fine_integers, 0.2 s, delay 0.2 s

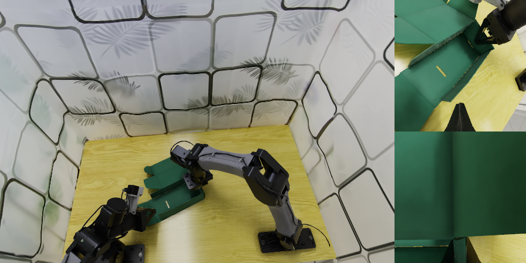R 233 -7 40, -1 -1 -100, 37 -93 1, 8. L 122 167 107, 42 -65 -63, -34 -76 56, 0. Camera -138 15 976, 56 -4 -83, -9 -100 -2
23325,-665,3952,30773,5946,-112,847,12235,16734,10692,23410,-2319,7038,0

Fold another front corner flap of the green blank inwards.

23328,-666,3954,30773,5939,-107,340,8628,17241,8212,24609,1534,4876,0
